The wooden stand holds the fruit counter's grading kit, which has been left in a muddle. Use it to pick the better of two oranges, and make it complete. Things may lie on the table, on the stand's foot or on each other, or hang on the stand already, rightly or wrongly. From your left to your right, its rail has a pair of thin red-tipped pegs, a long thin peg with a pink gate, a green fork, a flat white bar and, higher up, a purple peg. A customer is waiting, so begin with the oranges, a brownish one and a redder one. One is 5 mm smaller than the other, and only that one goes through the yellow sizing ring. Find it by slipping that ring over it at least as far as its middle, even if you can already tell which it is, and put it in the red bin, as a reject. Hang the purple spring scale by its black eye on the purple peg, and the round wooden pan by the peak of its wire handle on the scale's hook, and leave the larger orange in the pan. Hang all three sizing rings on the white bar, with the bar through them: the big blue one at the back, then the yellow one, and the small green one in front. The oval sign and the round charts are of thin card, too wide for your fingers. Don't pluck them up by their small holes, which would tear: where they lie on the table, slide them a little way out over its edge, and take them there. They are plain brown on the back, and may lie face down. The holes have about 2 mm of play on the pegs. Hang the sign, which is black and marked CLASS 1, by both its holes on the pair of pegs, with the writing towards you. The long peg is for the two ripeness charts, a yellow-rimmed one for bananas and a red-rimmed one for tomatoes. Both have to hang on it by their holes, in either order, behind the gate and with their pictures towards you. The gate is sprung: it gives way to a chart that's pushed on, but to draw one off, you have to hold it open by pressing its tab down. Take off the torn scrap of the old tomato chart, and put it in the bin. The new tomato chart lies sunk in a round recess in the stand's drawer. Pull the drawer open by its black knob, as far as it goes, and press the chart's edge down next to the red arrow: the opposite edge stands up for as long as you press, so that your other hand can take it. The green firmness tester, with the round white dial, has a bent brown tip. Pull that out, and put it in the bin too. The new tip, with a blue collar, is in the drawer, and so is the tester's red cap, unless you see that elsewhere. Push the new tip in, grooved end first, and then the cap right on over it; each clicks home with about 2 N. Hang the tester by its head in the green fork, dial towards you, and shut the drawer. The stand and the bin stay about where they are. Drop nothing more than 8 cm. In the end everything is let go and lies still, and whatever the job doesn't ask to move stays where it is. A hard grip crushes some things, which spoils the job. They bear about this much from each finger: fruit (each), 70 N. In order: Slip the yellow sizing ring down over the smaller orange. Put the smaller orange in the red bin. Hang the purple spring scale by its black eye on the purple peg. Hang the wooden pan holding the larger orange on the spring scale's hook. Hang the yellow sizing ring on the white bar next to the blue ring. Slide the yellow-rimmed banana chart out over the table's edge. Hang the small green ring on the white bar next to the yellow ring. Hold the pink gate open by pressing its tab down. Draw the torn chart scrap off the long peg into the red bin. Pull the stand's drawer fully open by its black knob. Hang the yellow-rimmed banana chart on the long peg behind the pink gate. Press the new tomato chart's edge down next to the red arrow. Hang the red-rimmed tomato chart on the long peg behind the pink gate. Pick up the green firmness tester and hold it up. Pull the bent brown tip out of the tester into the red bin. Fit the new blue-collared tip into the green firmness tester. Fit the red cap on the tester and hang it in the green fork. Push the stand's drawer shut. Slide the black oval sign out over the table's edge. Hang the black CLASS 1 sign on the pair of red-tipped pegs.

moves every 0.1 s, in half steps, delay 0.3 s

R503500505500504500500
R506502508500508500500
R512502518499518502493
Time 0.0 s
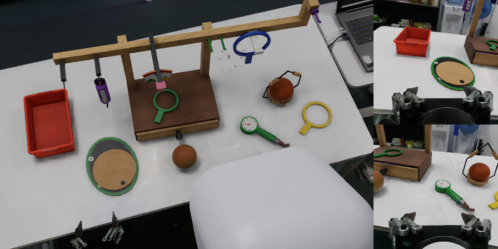C564 R560812368468552579592497539090e616746228 L440810335486547587596486523090e450746183

R518504524498526501493
R520504532499534502488
R521502537499538504491
R519504536499538504487e454546525
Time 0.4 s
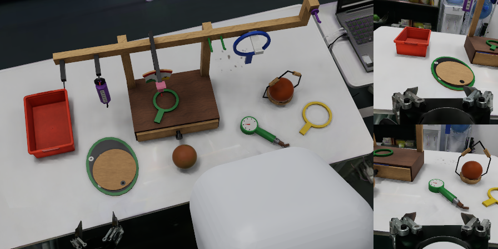C564 R563813371476552582595497530087e612749228 L440810335486547587596486523090e450746183

R522504539499538504491e465544536
R519508538499536502487
R520506539499538504491
R521508537497538503488e447548550
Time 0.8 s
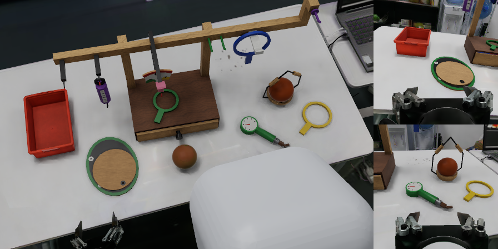C564 R569814378499553585600498503073e599758230 L440810335486547587596486523090e450746183

R522504539499538504491e460546562
R520504541499536502488
R519506538499536502491
R510504525499522502494e484522550
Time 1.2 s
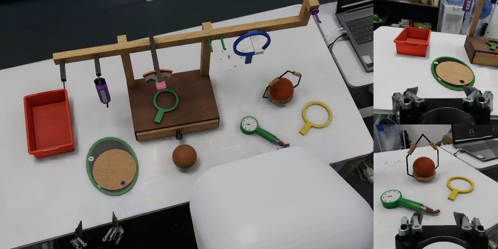C564 R575816385522555581597499474059e588768238 L440810335486547587596486523090e450746183

R511504522499520502491e507518552
R516502523500520500492
R507502527499520502495
R508502517499514502500e503510542
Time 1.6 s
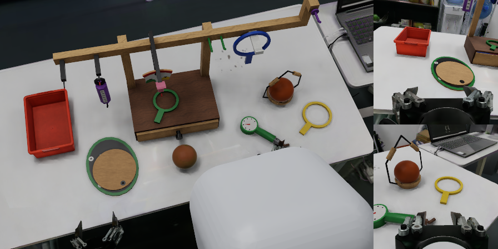C564 R578817390537556574590500456049e579774248 L440810335486547587596486523090e450746183

R506502514499512502493e524506542
R511500513501510498493
R504500516500510500495
R507502512498512499500e512506541
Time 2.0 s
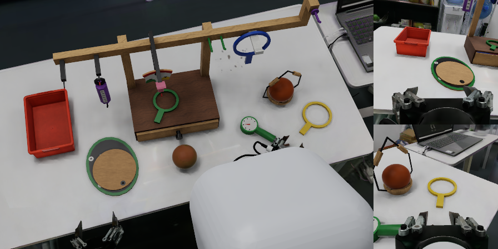C564 R582818394547557568582500443041e577778258 L440810335486547587596486523090e450746183

R506502514500512500500e522504548
R506496516501508498500
R500500506
Re508500508
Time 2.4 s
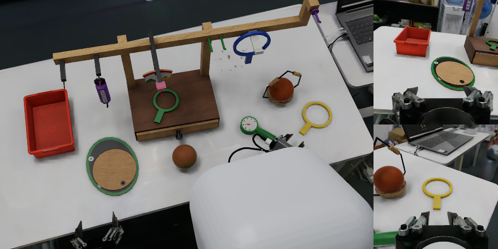C564 R584818396553557563577500436036e579779264 L440810335486547587596486523090e450746183

Re511498505
hold
hold
hold
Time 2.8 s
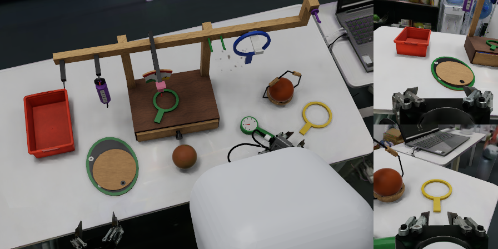C564 R584818397555557561575500434036e580779268 L440810335486547587596486523090e450746183

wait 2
R503504505
R508508508
R516516519e532496521
R522522525e540494528
R526518526
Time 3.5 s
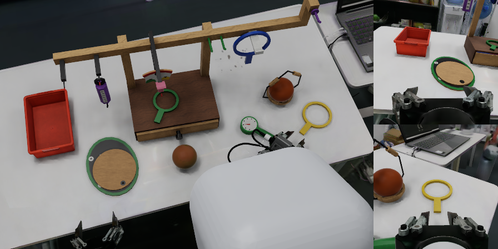C564 R584819398554557562575499434036e582779270 L440810335486547587596486523090e450746183

R517518521500498500500
R516516517
R515512512
R511508511e522494517
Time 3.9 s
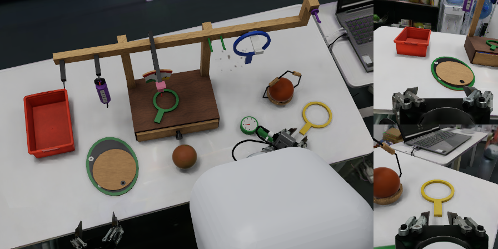C564 R588823402554557562575500434036e586778274 L440810335486547587596486523090e450746183

R509508511e526494518
R511506511
R508508508
R508508510
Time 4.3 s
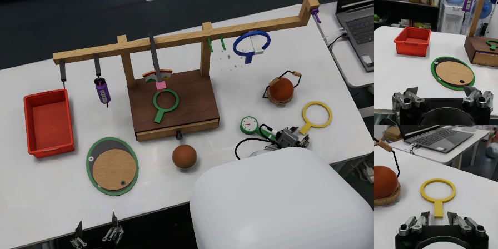C564 R590825404554557562575500434036e589778276 L440810335486547587596486523090e450746183

R507504506
R505502504502500501464
R504500501502500501464e512496503
R504500499500500500475
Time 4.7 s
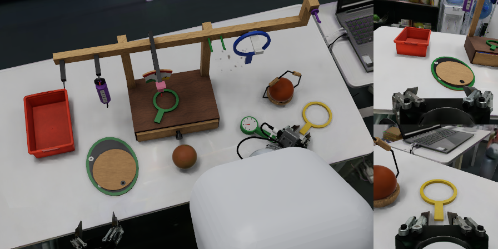C564 R592827406554557562576500434036e590777278 L440810335486547587596486523090e450746183

R502500499498500499483
R501500498500500500483
R498502499500500500483
R498502499
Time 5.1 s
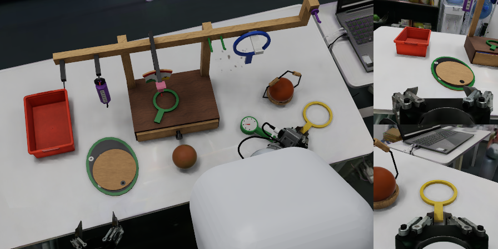C564 R592827407554557562576500434018e592777279 L440810335486547587596486523090e450746183

hold
hold
hold
R500492500
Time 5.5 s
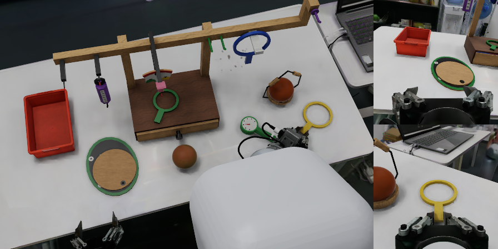C564 R592827407554557562575500434018e592777279 L440810335486547587596486523090e450746183

R500484500
R500464500
R502450501
R492436490506490502490
R481430478508482502490
R465428461508474500490
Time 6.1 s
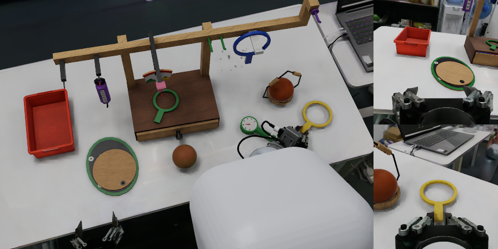C564 R592823406554557562576500435018e593777278 L440810335486547587596486523090e450746183

R453424454510468501490
R446440454510466503490e553468429
R445454460508468502490e543468441
R470474475504482501490
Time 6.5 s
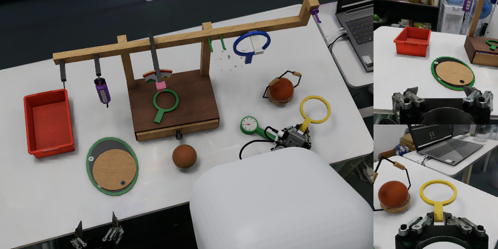C564 R586810401544555571584503446018e600774271 L440810335486547587596486523090e450746183

R465484484502484501490
R448492486502478501490
R436494483502474501490
R439494481502476501490
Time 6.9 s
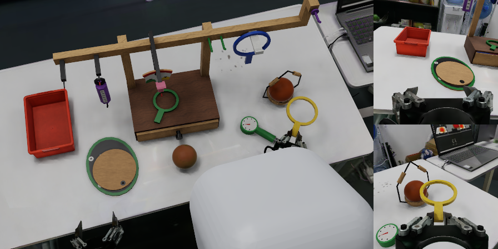C564 R578803394530553580592506461018e608768261 L440810335486547587596486523090e450746183

R438494483502476501490
R438494483502476501490
R438494483502476501490
R438494483501476502490
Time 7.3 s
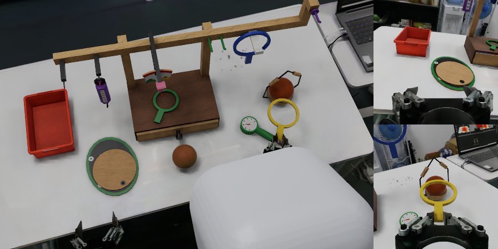C564 R565802391514552584597507479018e613765259 L440810335486547587596486523090e450746183

R439494481501476502490
R439494481502476501490
R436496483502474501490
R436494483502474501490e511492505
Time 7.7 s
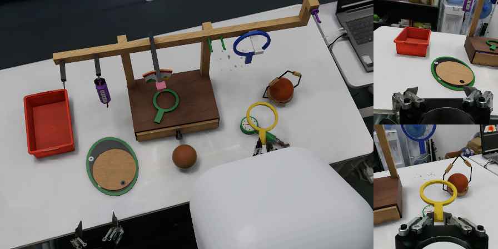C564 R552801387499551586600509496018e618762260 L440810335486547587596486523090e450746183

R440492484502476501490e509496507
R438494483501476502490
R438494485502476501490
R440494486504476501490
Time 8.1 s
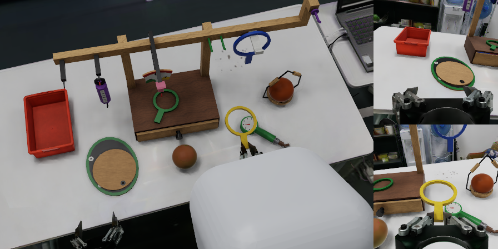C564 R539801384483551584599509514018e621760262 L440810335486547587596486523090e450746183

R438494483504476501490
R440496484502476501490
R441500480501478498490
R446504477499482496490
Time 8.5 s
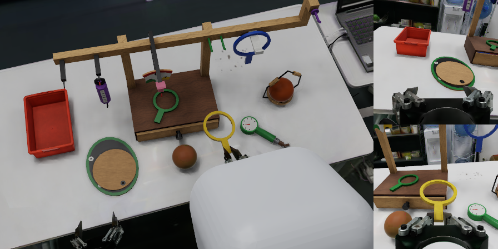C564 R526800380468550581595510531018e623759265 L440810335486547587596486523090e450746183

R453510468498488493490
R462510471498492491490
R470508473498494493490e491508516
R478502482500496494490e497506520
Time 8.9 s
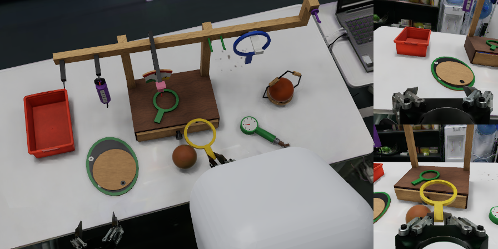C564 R515802375459551575590508544018e623760270 L440810335486547587596486523090e450746183

R482504483500496494490
R485504486
R487502488501500498490
R488502491501500496490e499502520
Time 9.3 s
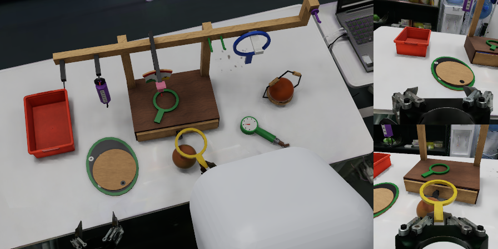C564 R510804370459555573588504547018e621762272 L440810335486547587596486523090e450746183

R488502491499498496490e503500528
R489500493
R492502492501498496490
R495500495
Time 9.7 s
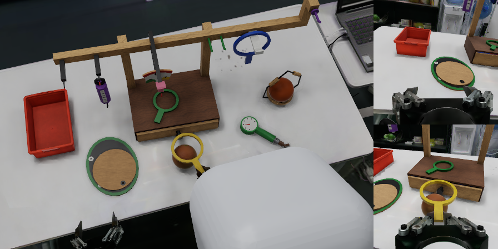C564 R508805367460556572588502547018e619763274 L440810335486547587596486523090e450746183

R496498499e503498513
R499496504e503498513
R501496504
hold
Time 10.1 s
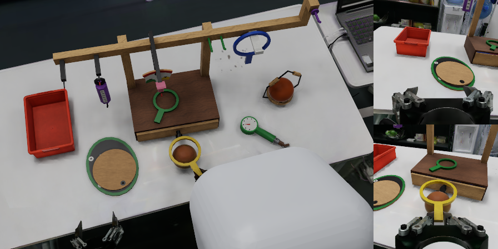C564 R506806365460557572588500548018e619763275 L440810335486547587596486523090e450746183

hold
R501504502
R501508502
R502522501
R500530500e508494517
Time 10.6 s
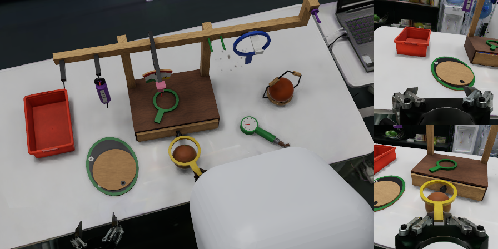C564 R506806366460557572588500548018e620763277 L440810335486547587596486523090e450746183

R500540500e507494519
R501542502
R500542500
R501542498
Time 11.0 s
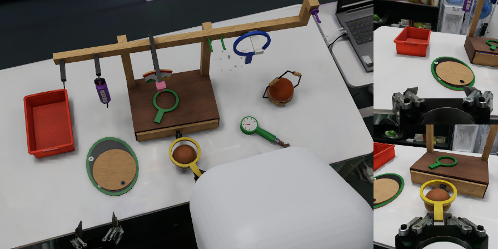C564 R506810366460557572588500548018e620762278 L440810335486547587596486523090e450746183

R499524498
R500524500
R498524501
R498526499
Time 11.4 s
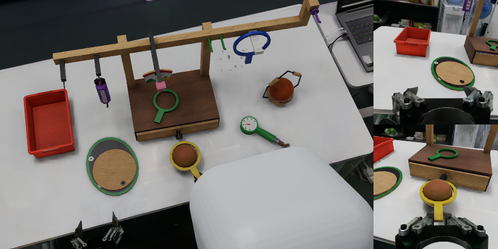C564 R507818366460557572587500548018e620763279 L440810335486547587596486523090e450746183

R498518499
R496514499
R496514499
R496514499
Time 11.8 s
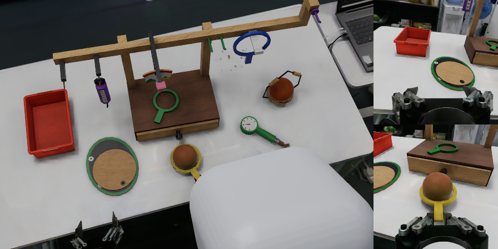C564 R507823366461557572588499548018e619763279 L440810335486547587596486523090e450746183

R496514499
R496510499
R496504499499500502515
R496502499499500502515
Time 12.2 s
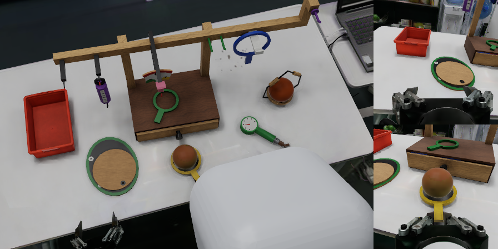C564 R507826366461557572588499548018e619763279 L440810335486547587596486523090e450746183

R496500499499500502512
hold
hold
hold
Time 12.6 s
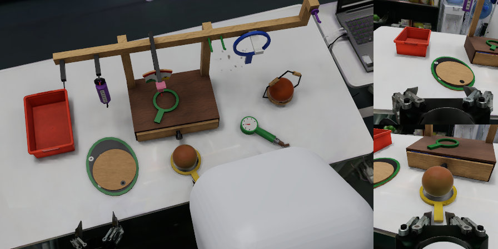C564 R507826366460557572588500548029e619764279 L440810335486547587596486523090e450746183

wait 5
R504498495 L505500504
R505494491 L511500507
R512484480 L523498513497500497500
R520478474 L532498519495502496500
R525466476504500501500 L543492531497502497500
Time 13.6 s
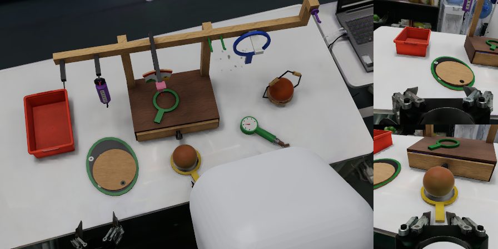C564 R506826365460557572588501548030e619763278 L440810335486548587596486523090e451747183

R531456484508500502500 L551492533495502496500
R535448508511498505500 L555490534495502495500
R534444526512498508500 L551488535497502495500
R528458526511498505500 L538492527e489524526
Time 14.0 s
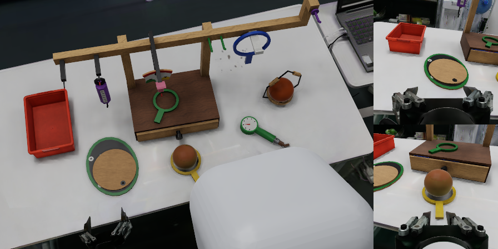C564 R510820361459555573588501548030e624759277 L447811339487552585596485523090e452751186

R526460528511498505505 L533494524499502498500e480520526
R527454538515498506505e526472503 L535496522497504497500
R532448548517498507500e526470505 L537496523495502496500
R523468531512500503500 L524494517
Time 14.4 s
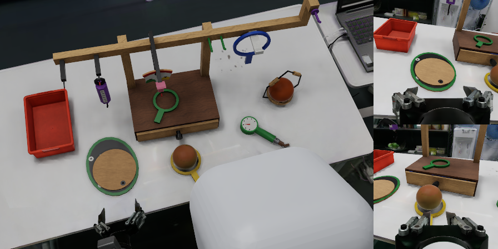C564 R515811365455547576587502550031e631752277 L455810344489555583596483523090e454757192

R524468534512500503500 L528492518499500498500e476516527
R524458540514498508500 L532496519497502497500e470520533
R534452551517498507500 L541494526497504497500
R523474531510498503500 L524496517
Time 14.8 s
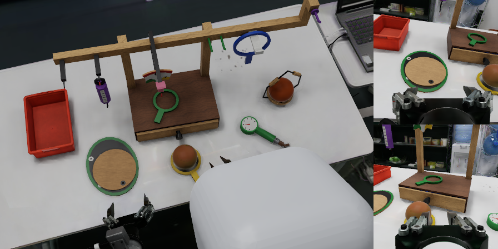C564 R519803372453538580586501551035e635748278 L461810347491557582596482523090e455761196

R523474529510498503500 L535496522497502497500e486520536
R525462538513498506500 L546498527495502496500e484530552
R525468536512500503505 L560492539495504496500
R516482523508500502505 L560494537495504495500
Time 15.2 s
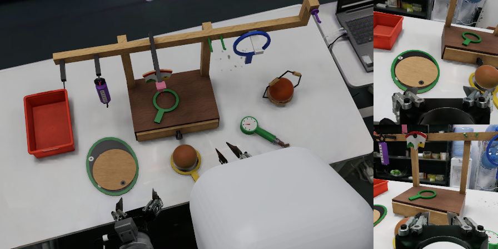C564 R523794380449527582585501552035e639743281 L467809351493560580595481523090e453765202

R508492510e502496499 L537492525e486520544
R505498505 L535496522497502497500e476518549
Re501498498 L522498517e476514541
Re501498498 L516494511e476506527
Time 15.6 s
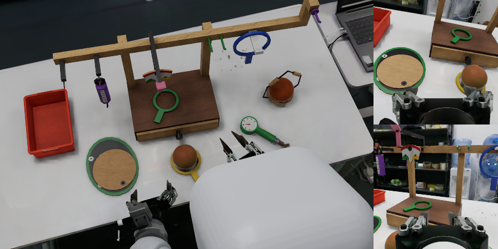C564 R527788385448520583585501553038e640740282 L477809357496563577595479522090e454771212

L523498515496500499500
Re501498498 L523498515e487512538
L539494525497502497500e490516551
L540498528496504499500
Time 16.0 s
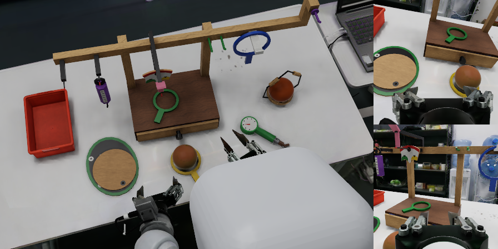C564 R527788385448520583585501553039e640740282 L481809359497565576595479522090e449773219

L537494523
L530498519497502497500e489510547
L530500519e482510557
L529492524498502499500
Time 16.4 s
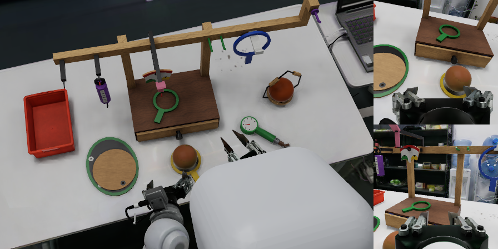C564 R527788385448520583585500553039e640740282 L488808363499567574595478522090e450776227

L523498515
L519496514e478502542
L516500509498500499500e464498546
L511496511
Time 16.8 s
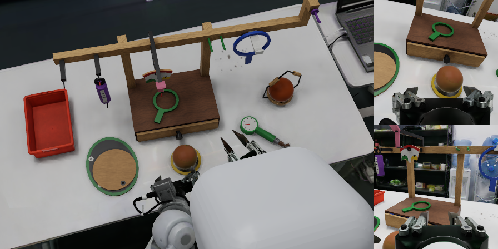C564 R527788385448520583585500553039e640740282 L494808366500569572595476522090e449778236

L514496510498502499500
L514498510e477496539
L513498512e464494546
L508496510
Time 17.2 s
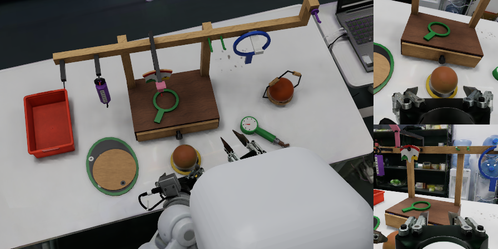C564 R527788385448520583585500553039e640740282 L497808368501570571595476522090e445778243

L505500504
Le489496511
Le489496511
hold
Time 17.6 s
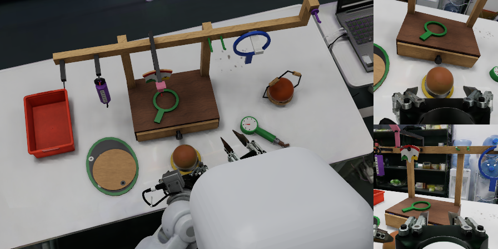C564 R527788385448520583585500553039e640740282 L499808369502571571594476522090e442778249

hold
hold
L500506506
L500514515
